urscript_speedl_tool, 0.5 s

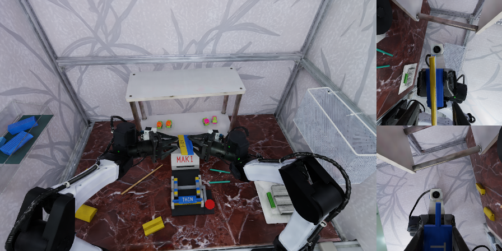R 6 592 488, -93 1 38, -9 96 -26, 29. L -55 575 463, 90 21 38, 12 -96 25, 39. Camera 828, 0 72 70, 100 0 0

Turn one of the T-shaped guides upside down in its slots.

speedl(in_tool([0.000, 0.000, 0.000, 0.00, 0.00, 0.00]), a=5) # right
rq_move(201) # right
speedl(in_tool([0.001, 0.001, 0.000, 0.00, 0.00, 0.00]), a=5) # left
rq_move(142) # left
